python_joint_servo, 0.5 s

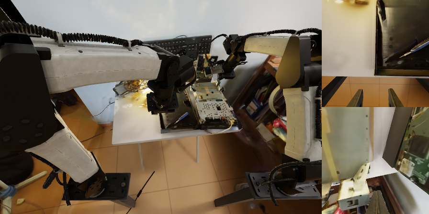R joints 7 135 115 -53 -1 -87, 525 -242 62, 29 5 -95, 95 7 30, 0. L joints -50 94 73 -63 -12 -56, 230 93 130, 23 5 -97, 12 -99 -2, 33. Camera -90 91 529, 65 1 -76, 0 -100 -1
right.servo_j([0.124, 2.359, 2.015, -0.925, -0.015, -1.518])
right.gripper.move(0.000)
left.servo_j([-0.867, 1.633, 1.281, -1.102, -0.203, -0.976])
left.gripper.move(0.033)

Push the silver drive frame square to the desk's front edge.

right.servo_j([0.111, 2.331, 1.984, -0.988, -0.003, -1.543])
